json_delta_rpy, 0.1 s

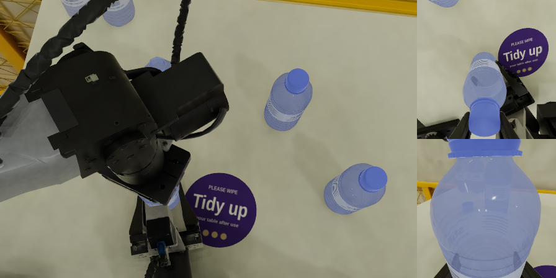R 192 65 49, 95 30 -6, 30 -95 0, 57. L 196 68 155, 0 -2 -100, -31 -95 2, 30. Camera 92 -22 701, 29 4 -96, 13 -99 0

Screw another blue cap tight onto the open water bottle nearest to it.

{"right": {"grip": 0.18}, "left": {"position": {"x": 0.2, "y": 0.4, "z": 0.4}, "rotation": {"roll": -0.3, "pitch": 0.2, "yaw": -11.9}, "grip": 0.28}}
